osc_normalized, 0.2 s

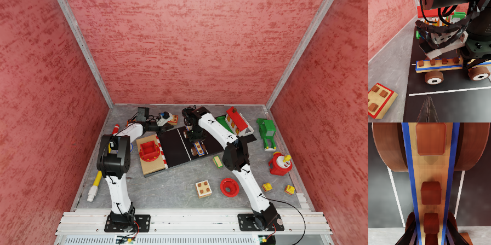R 401 -24 60, 1 -1 -100, 33 -94 1, 31. L 460 117 128, 28 -87 -41, -96 -28 -5, 0. Camera -119 58 886, 63 -1 -78, -1 -100 1

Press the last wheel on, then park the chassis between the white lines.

[0.001, 0.000, 0.003, 0.000, 0.000, 0.000, 1.00, 0.000, 0.000, 0.000, 0.000, 0.000, 0.000, 1.00]
